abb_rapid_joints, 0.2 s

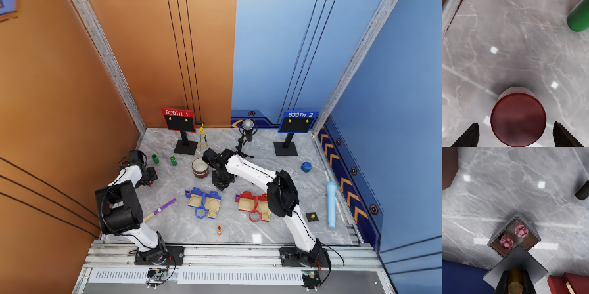R joints 50 131 116 -71 4 45, 307 40 73, 12 1 -99, 8 -100 0, 13. L joints 19 95 57 -30 -4 -10, 337 437 48, 33 19 -93, 50 -87 0, 71. Camera -122 41 892, 63 1 -78, 1 -100 -1
T_ROB_R: MoveAbsJ [50.0,130.5,116.0,-71.2,4.2,45.4], vmax, fine, tool0;
T_ROB_R: g_MoveTo 12.7;
T_ROB_L: MoveAbsJ [19.2,95.2,56.9,-30.3,-4.1,-10.0], vmax, fine, tool0;
T_ROB_L: g_MoveTo 71.5;

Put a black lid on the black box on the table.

T_ROB_R: MoveAbsJ [49.8,131.6,117.1,-71.7,4.1,44.9], vmax, fine, tool0;
T_ROB_R: g_MoveTo 5.1;
T_ROB_L: MoveAbsJ [19.2,95.3,56.9,-30.3,-4.2,-10.0], vmax, fine, tool0;
T_ROB_L: g_MoveTo 71.1;
